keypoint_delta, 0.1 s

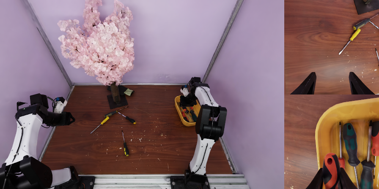R 283 768 579, -19 95 23, 98 17 12, 24. L -417 669 398, 16 89 42, 98 -18 -1, 55. Camera 860, 0 75 66, 100 0 0

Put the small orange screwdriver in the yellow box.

R510487502521501512474492508 L500500500504499500495501500
